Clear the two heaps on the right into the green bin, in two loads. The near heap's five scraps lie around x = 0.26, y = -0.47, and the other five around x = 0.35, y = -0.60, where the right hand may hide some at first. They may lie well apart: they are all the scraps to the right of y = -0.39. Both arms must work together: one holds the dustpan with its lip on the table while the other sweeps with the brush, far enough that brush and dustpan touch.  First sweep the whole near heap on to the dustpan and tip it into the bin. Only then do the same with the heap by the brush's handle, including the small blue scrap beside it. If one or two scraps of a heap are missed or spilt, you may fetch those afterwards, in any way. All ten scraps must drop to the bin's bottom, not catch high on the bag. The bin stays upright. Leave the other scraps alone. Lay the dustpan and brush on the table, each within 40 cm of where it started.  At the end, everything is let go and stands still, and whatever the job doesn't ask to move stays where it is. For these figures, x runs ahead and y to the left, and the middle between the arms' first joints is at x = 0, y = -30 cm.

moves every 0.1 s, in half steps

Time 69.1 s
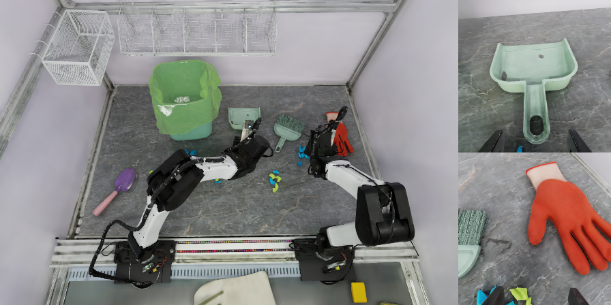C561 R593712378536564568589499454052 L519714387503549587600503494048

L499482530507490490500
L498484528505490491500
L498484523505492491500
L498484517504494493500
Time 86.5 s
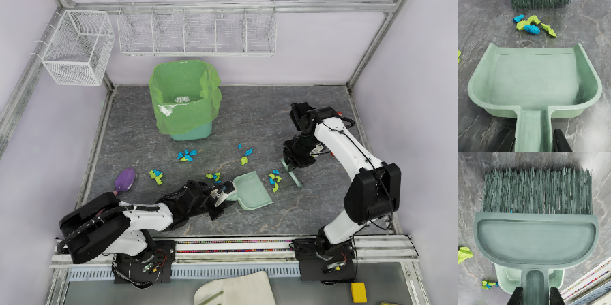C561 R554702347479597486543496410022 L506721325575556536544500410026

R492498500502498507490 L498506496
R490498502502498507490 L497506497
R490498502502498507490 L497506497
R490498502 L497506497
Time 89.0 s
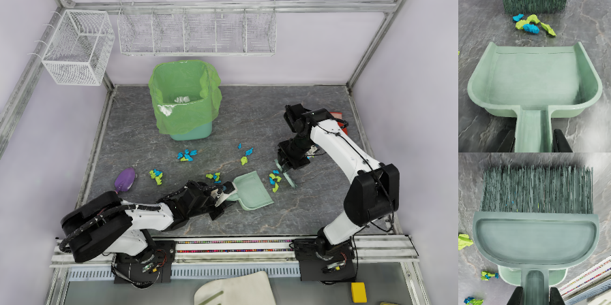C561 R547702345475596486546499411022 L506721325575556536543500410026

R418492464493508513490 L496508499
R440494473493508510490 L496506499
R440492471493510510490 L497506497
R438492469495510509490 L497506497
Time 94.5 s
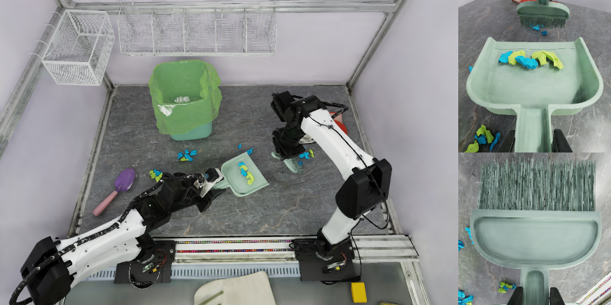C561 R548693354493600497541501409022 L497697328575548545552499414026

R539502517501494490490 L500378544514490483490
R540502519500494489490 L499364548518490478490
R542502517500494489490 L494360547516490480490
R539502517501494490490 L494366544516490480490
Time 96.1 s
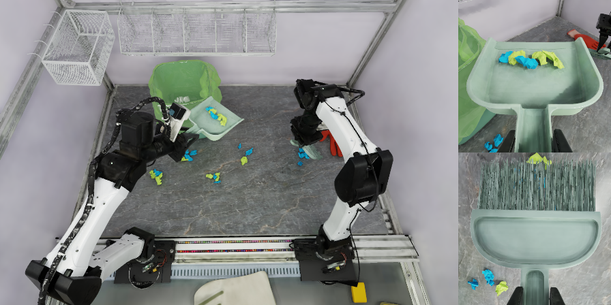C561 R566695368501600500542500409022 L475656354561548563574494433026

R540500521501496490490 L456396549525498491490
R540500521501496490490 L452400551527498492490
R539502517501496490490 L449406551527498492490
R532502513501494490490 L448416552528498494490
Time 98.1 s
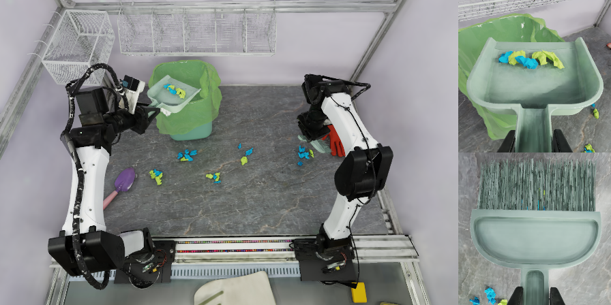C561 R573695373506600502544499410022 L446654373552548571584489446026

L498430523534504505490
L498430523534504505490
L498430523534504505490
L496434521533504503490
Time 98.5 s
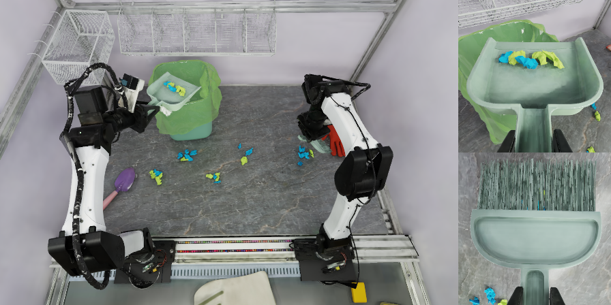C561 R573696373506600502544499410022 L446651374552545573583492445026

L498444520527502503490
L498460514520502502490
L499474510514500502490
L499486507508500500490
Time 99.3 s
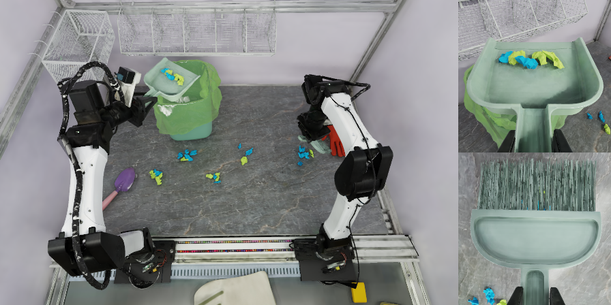C561 R573696373506600502544499410022 L445644376553537577583499444026

L500506497
L500506497
L500506497
L500506497
L500506497
L500506497
L504506498493496499490
L507504498490494496490
L516502498479488491490
L523498497468482487490
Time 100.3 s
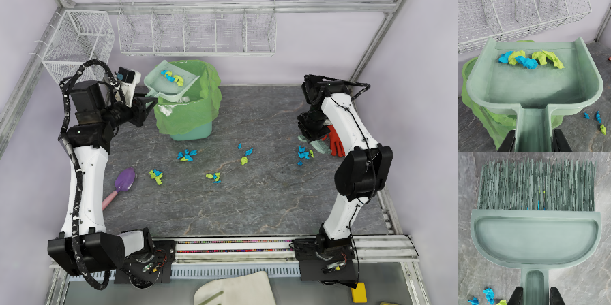C561 R573696373506600502544499410022 L446645376552539576584493446026

L530492498460478481490
L527494501456474480490
L524506501450472477490
L523516499446470479490
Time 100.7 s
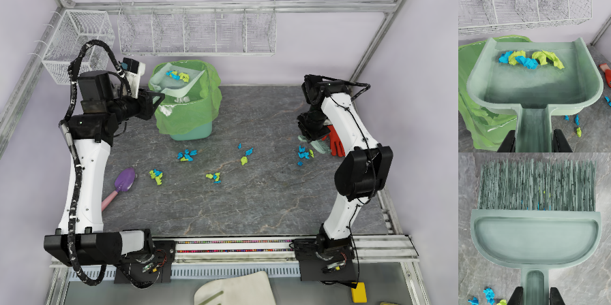C561 R573696373506600502544499410022 L452641375550547573587475457026

L521514498447468477490
L520512497448468476490
L518508495452466472490
L515506495455466472490
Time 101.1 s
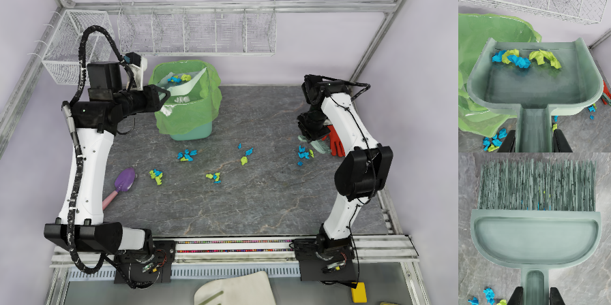C561 R573696373506600502544499410022 L456641375547556568587456476026

L513502495461464469490
L511498497464464466490
L510494498465464464490
L511492503468464464490
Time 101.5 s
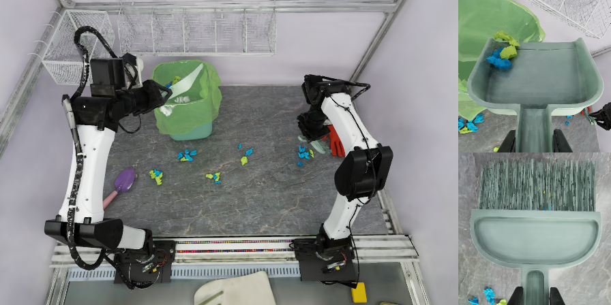C561 R573696373506600502544499410022 L458639374547558567579439498026

L511490505468464464490
L511490505468464464490
L507488510468464464490
L506486511468464464490
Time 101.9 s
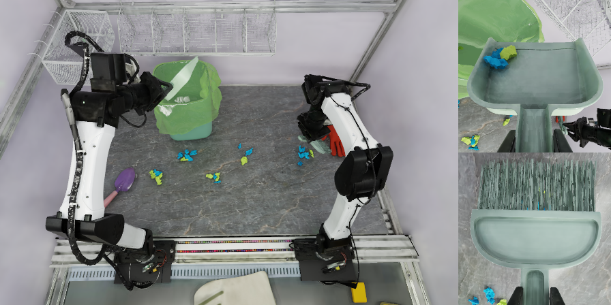C561 R573696373506600502544499410022 L459635375547558567564426519026

L502486516466464466490
L500486517466464466490
L498488517465464467490
L496492516464464466490
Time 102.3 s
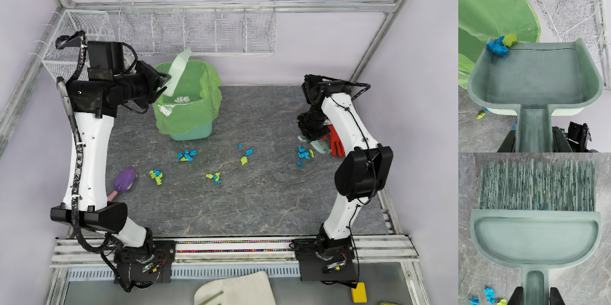C561 R573696373506600502544499410022 L459630378546557568545419538026

L495494514465466470490
L495500511467470471490
L497508506471478481490
L497516503477486489490
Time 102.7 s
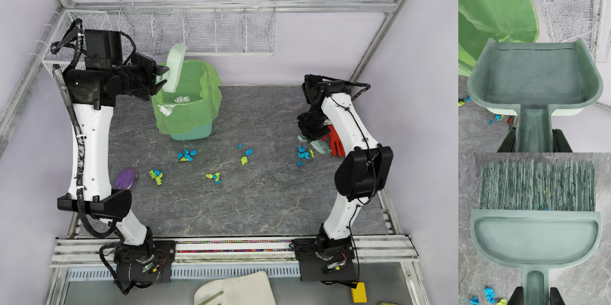C561 R573696373506600502544499410022 L459626380546558567527419551026

L497520500483490495490
L497522500487494499490
L497520500490496502490
L499520501492498503490
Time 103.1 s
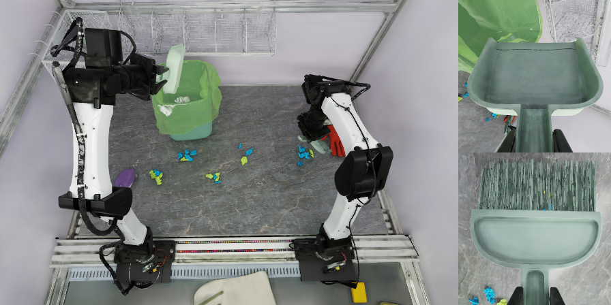C561 R573696373506600502544499410022 L459627380546559567524420554026

L499520501492498503490
L497518503493498504490
L499514504494498503490
L499510504
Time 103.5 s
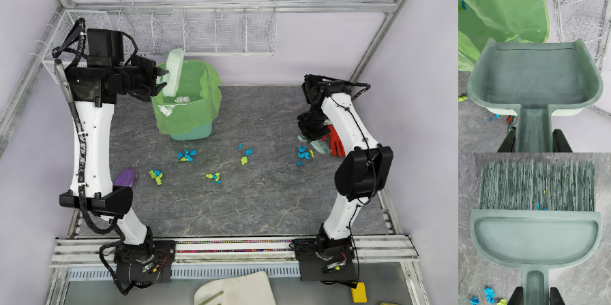C561 R573696373506600502544499410022 L458629380545562565524422558026

hold
L501494499
L501494499
L501492499
L501494499
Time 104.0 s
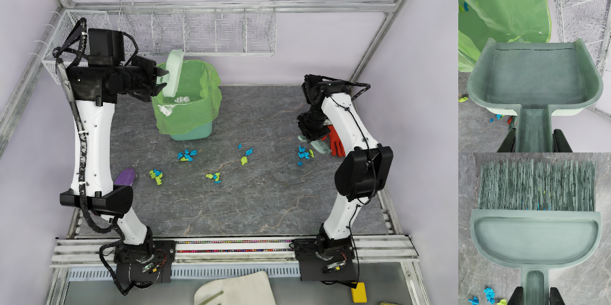C561 R573696373506600502544499410022 L458630381544562565524422558026

L501494499
hold
hold
L500496497506502500490
L497494494510504501490
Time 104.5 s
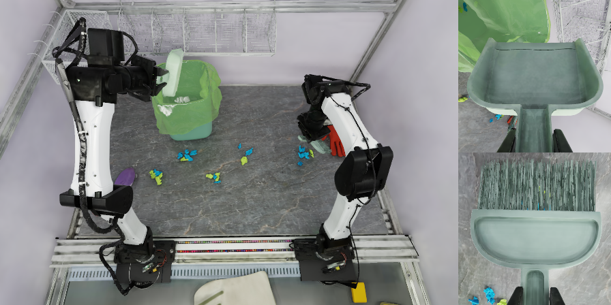C561 R573696373506600502544499410022 L458630381544562565524422558026

L493488487524510501490
L489472479540516502490
L495454470551522504490
L505436472560524507490
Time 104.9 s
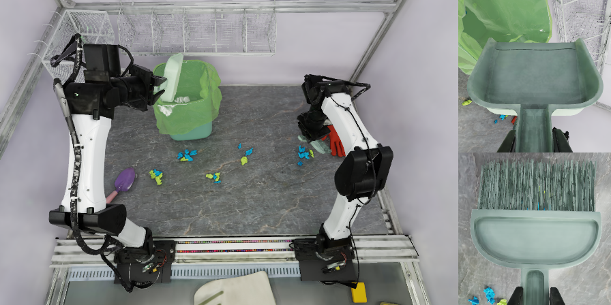C561 R573696373506600502544499410022 L457631376547556568528417549026

L534438466560532512490
L555450459553534517490
L550464470540528516490
L558474467534528516490
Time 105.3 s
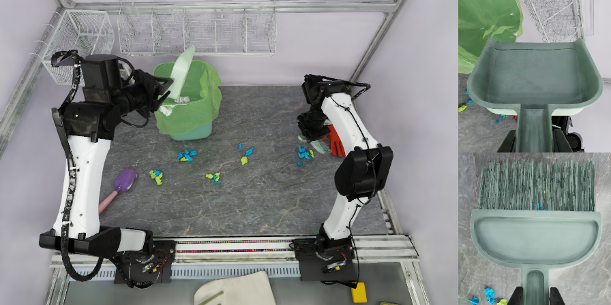C561 R573696373506600502544499410022 L464626369554545571538412527026

L558484467532524519490
L563492463527524520490
L567496461529524522490
L563502466532522522490
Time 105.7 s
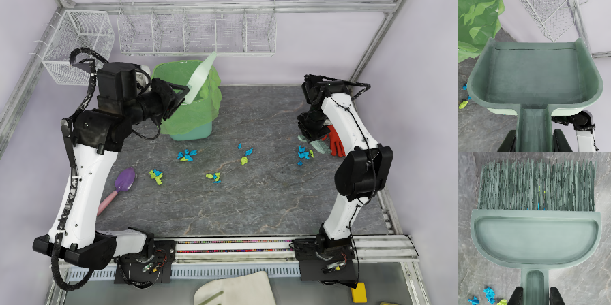C561 R573696373506600502544499410022 L475627362560544567549414512026

L559510470530520523490
L557518474532520522490
L557522480535520522490
L555524483533518520490
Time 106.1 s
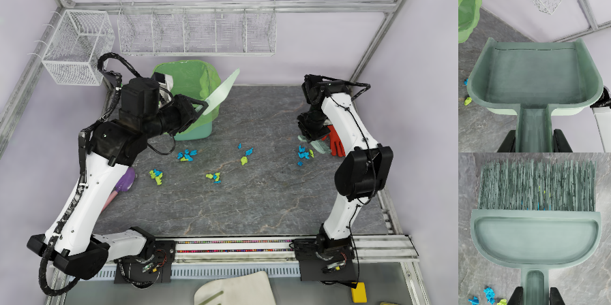C561 R573696373506600502544499410022 L486633356565545561559419497026

L553526487534520519490
L554528493536520517490
L549530494534518516490
L552532494536520517490
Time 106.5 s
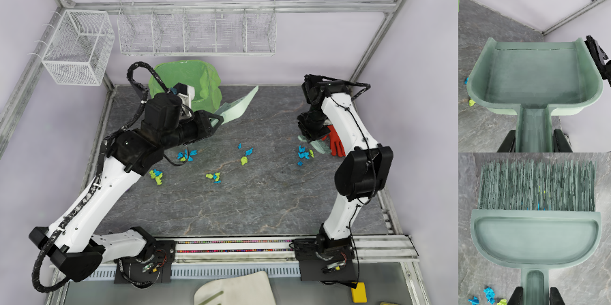C561 R573696373506600502544499410022 L496643352567547557566427482026

L551534496536522517490
L548534499534522516490
L547540503534522516490
L548546507534524516490
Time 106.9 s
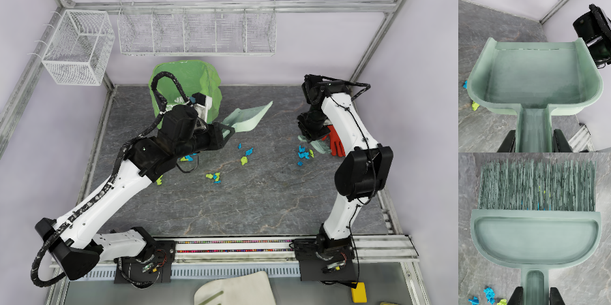C561 R573696373506600502544499410022 L503651350570548554569436466026

L548552507534524516490
L551560510533524517490
L551562510533526517490
L548556510532526516490
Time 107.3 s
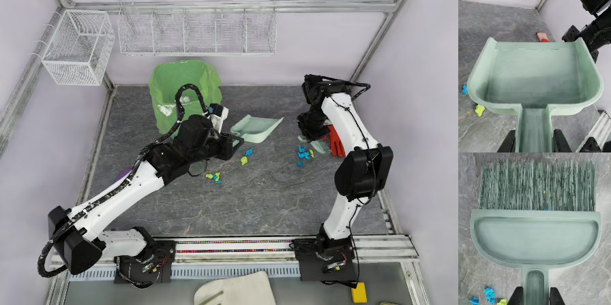C561 R573696373506600502544499410022 L510664350571550549570448452026

L548558510532526516490
L550560508533528515490
L548560507532528513490
L545564507530528515490
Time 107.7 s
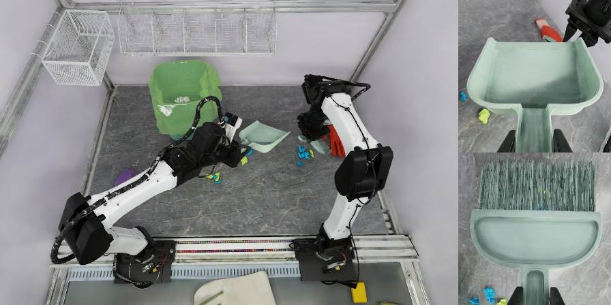C561 R573696373506600502544499410022 L516676351571553546569461439026

L547564509532530516490
L547560506530530515490
L547564503530530515490
L547568503530530515490
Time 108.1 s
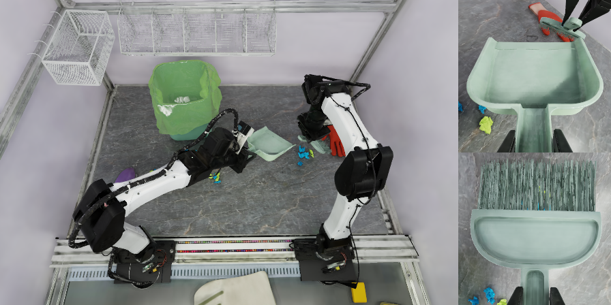C561 R573696373506600502544499410022 L522688352571556542563474427026

L545564502529530513490
R503504500499500501490 L544568503527530515490
R504508501497500503490 L544570503527530515490
R504512501497500506490 L540566502526528513490
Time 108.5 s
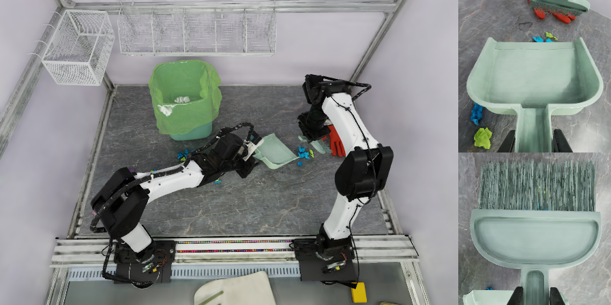C561 R574696373506600502543499410022 L528700353570560538555487418026

R509526505493498510490 L535570500522526512490
R510536507492498514490 L531564499519522509490
R509538511493498516490 L527556501516520507490
R505544513493496513490 L520550499513514504490
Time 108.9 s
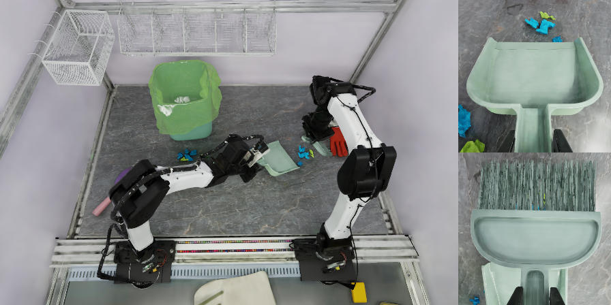C561 R577698372500600499542500409022 L532712354569563535548496412026

R499544513493494510490 L516540498510512501490
R498544514495494509490 L511534497507508498490
R499544513493496507490 L507532496507508498490
R497540511495496506490 L505528494504506498490
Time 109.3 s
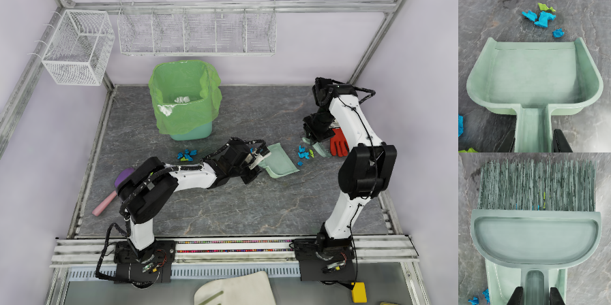C561 R577701373497600499543500410022 L533717354569563535546499411026

R496536510493498504490 L504526493504506498490
R497536509494498503490 L505522494504506498490
R497536509494498503490 L504526493503506497490
R499536507494498503490 L503528491
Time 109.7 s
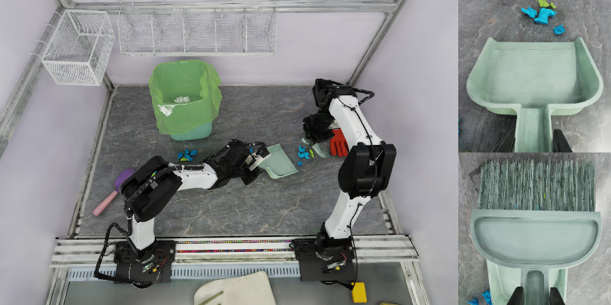C561 R577702373496600498543500410022 L533719355569563535546499411026

R497534509496498502490 L501528490
R497532509 L503522491
R497528509 L500518492
R496526507 L500516492
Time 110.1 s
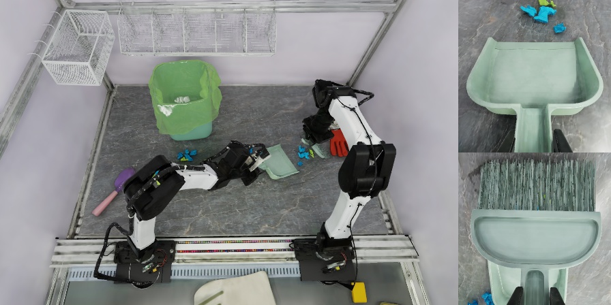C561 R577703373495600499543501410022 L534720355570562536546499411026

R497526506494498500490 L498516490
R497526506494498500490 L498516490
R499522504494498500490 L498516490
R497514503 L498514490
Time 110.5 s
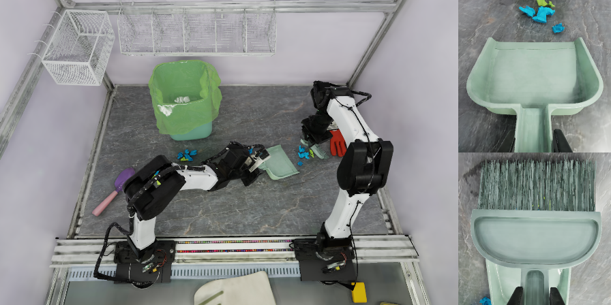C561 R577706374496600496543499410022 L534721354571561535545500411026

R499504501 L497512492
L497510494
L497510494
L497510494
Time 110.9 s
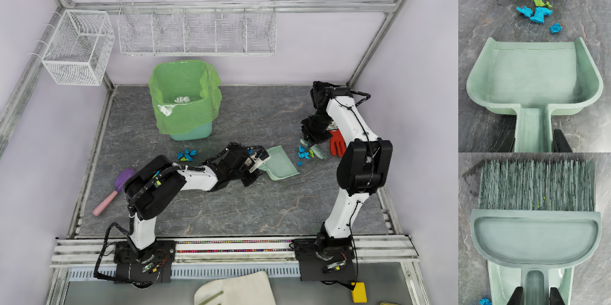C561 R577706374495600496543498410022 L534721354572560535544500410026

L496508496
L496508496
L496508496
L496508496
L496508496
L496508496
L496508496
L496508496
L497508497
R493498496499500504490 L497508497
R487496493497500506490 L497510497
R467488485492500517490 L497510497
R450482480487502529490 L497510497
R434476474481502540490 L497512497
R428474471477502545490 L497510497
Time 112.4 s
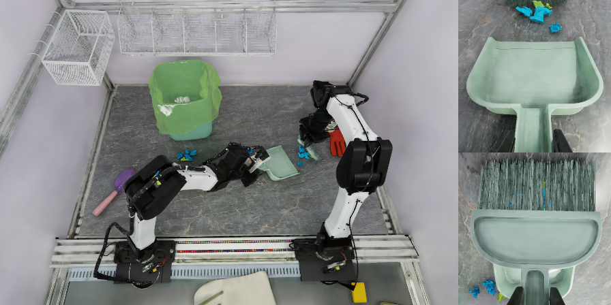C561 R572704373483598492543500410022 L534721354572561535544500410026

R421476464479500540490 L497510497
R417478460480500536490 L497510497
R415484459485500524490 L497510497
R420488460489500517490 L497508497
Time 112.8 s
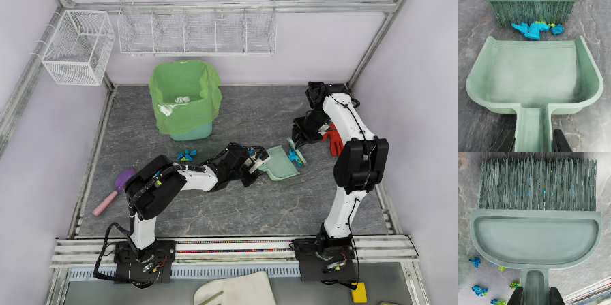C561 R561702369470594485544500410022 L534722354572561535544500410026

R437492465492502512490 L497508497
R448490468495506509490 L497508497
R455490472496506507490 L497506497
R458490471496506507490 L497506497
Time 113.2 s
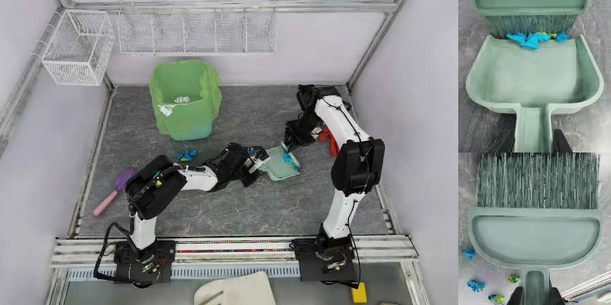C561 R555702366469594483545499411022 L534722354571561534544500410026

R463488476496504507490 L497504497
R467488477497504506490 L499504499
R470488480497504506490
R470488480499504507490
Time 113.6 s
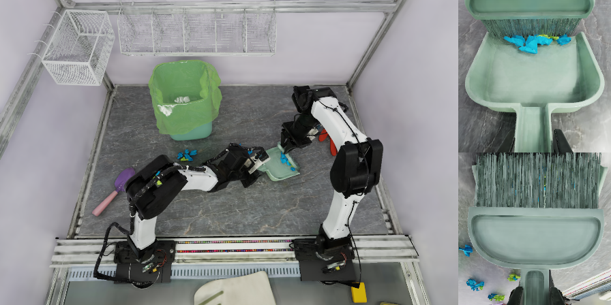C561 R552703365469593483544498410022 L534723354571562534544500410026

R468488478499504507490
R471488478499502507490
R473488480499500507490 L501496501
R475486479497500509490 L501496501
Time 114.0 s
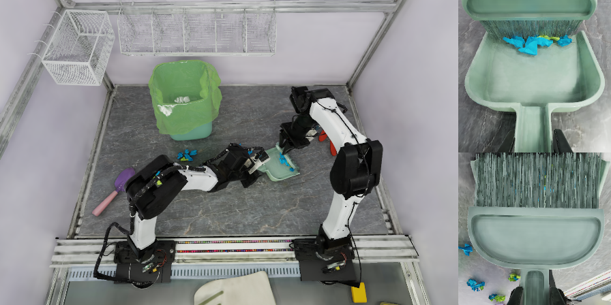C561 R551703364469594483543498410022 L533723353571562534544500410026

R480488484497500509490 L501496501
R483488484499502507490 L501496501
R483488484499502507490 L501494501
R484488485497502506490 L501494501
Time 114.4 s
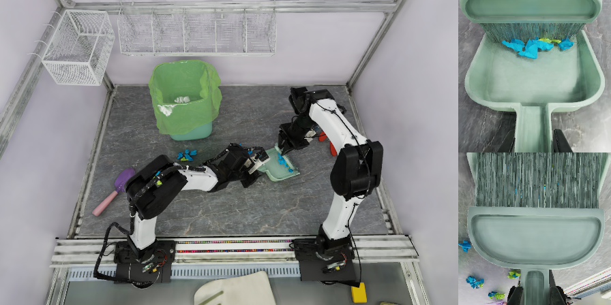C561 R549702363467593483543499410022 L533723353571562534544500410026

R488490492 L501494501
R497494497 L501494501
R501496499 L501494501
R506496500 L501494501
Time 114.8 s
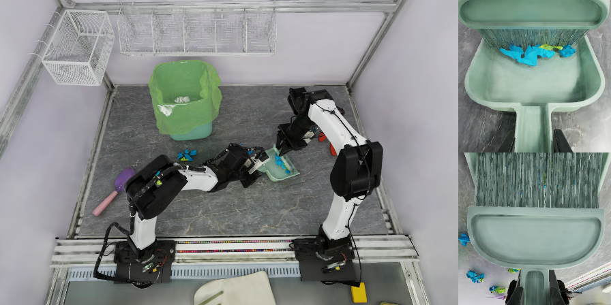C561 R548701362465592482542498409022 L533723353570562534544500410026

R507496501 L501494501
R507496501 L501494501
R506498503 L501494501
R504498504 L501494501
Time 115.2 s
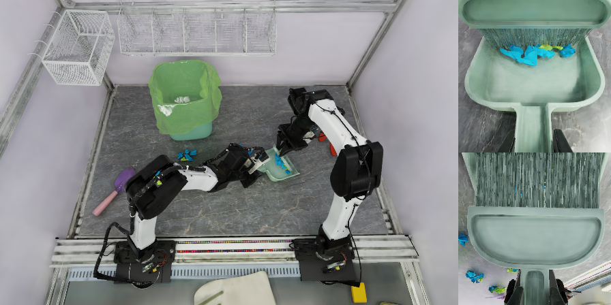C561 R548701361465592481542498409022 L533723353570562534544500410026

R504498504 L501494501
R504500504 L501494501
R504500504 L501494501
R504500504 L501494501
R502500504 L501494501
R502500504 L501494501
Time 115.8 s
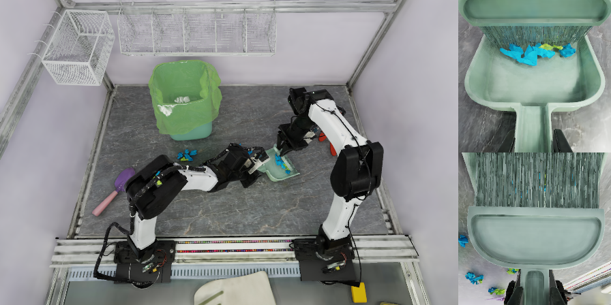C561 R548701361466592482543498410022 L533723353570562534544500410026

R502498504 L501494501
R500498503 L501496501
L501494501
L501494501
L501496501
R502494504504500496490 L501494501
R503490503505500491490 L501494501
R514482508512500478490 L501496501
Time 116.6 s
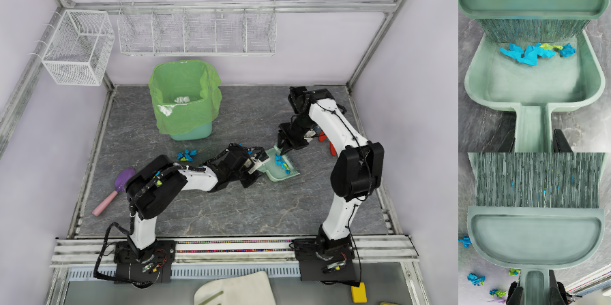C561 R549700362469594484542499409022 L533723353570562534544499410026

R523476511515498467490 L501496501
R540478516517498458490 L500484500
R560482521518500454490 L499474499
R561494517514502459490 L491448497504500493490
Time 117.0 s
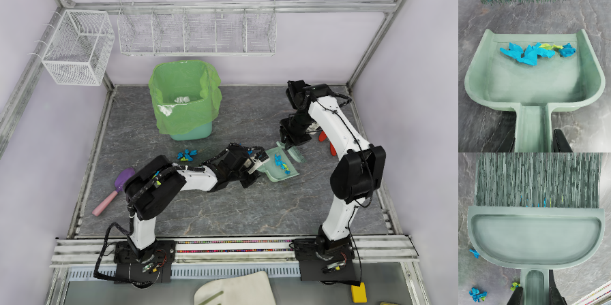C561 R554696366485599494543501410022 L532723353570564533544499410026

R556498514510502466490 L486424495507498487490
R536500509506502476490 L479410494513498477490
R521500506504500484490 L477396498519496466490
R513502504501500490490 L470396497522494463490
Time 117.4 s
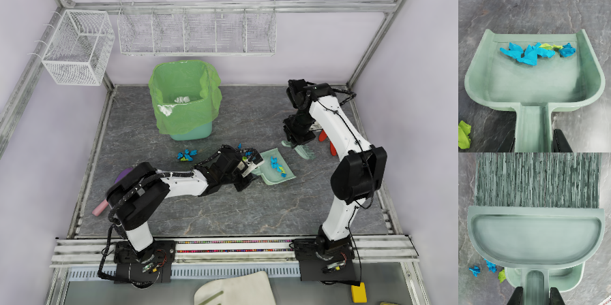C561 R558696367495600497543500410022 L526717346571562533543498410026

R509502503500500494490 L467394500523492464490
R506504500 L460388504522488468490
R506504500 L458382504520486473490
R506504500 L474404513516488477490
